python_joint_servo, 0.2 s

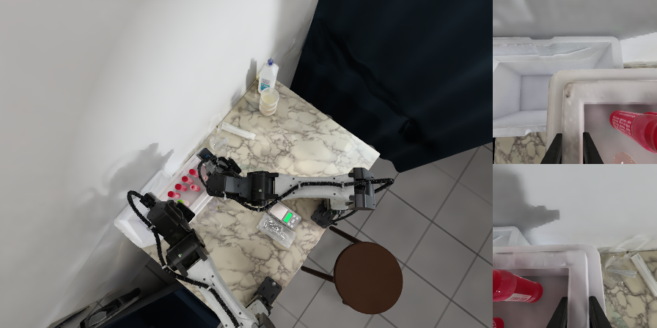R joints 36 95 83 -34 29 28, 410 -32 241, 78 -3 -62, -6 -100 -3, 18. L joints -12 94 89 -49 -4 -8, 420 151 231, 59 -6 -81, -6 -100 3, 17. Camera 214 39 1088, 13 -17 -98, -78 -62 0
right.servo_j([0.628, 1.653, 1.454, -0.593, 0.511, 0.496])
right.gripper.move(0.018)
left.servo_j([-0.216, 1.633, 1.547, -0.857, -0.063, -0.145])
left.gripper.move(0.017)

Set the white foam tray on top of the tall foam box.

right.servo_j([0.671, 1.742, 1.595, -0.645, 0.537, 0.536])
right.gripper.move(0.015)
left.servo_j([-0.127, 1.596, 1.559, -0.850, 0.016, -0.061])
left.gripper.move(0.014)
